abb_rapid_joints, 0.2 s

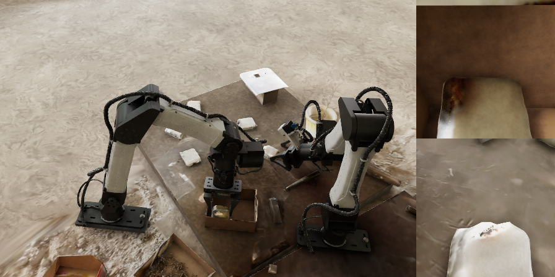R joints 4 98 27 24 -48 -38, 308 -174 30, 40 77 -49, 88 -47 -2, 79. L joints -76 108 75 -63 20 -74, 23 1 58, -35 1 -94, 0 -100 -1, 52. Camera -579 -34 919, 72 9 -69, 12 -99 0
T_ROB_R: MoveAbsJ [3.8,98.3,26.6,23.7,-48.1,-38.4], vmax, fine, tool0;
T_ROB_R: g_MoveTo 79.1;
T_ROB_L: MoveAbsJ [-75.6,107.7,75.0,-63.2,19.9,-74.4], vmax, fine, tool0;
T_ROB_L: g_MoveTo 51.8;

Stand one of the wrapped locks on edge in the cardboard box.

T_ROB_R: MoveAbsJ [3.8,105.5,24.6,41.5,-51.4,-33.9], vmax, fine, tool0;
T_ROB_R: g_MoveTo 79.7;
T_ROB_L: MoveAbsJ [-75.8,107.6,72.7,-61.6,21.4,-75.0], vmax, fine, tool0;
T_ROB_L: g_MoveTo 29.8;
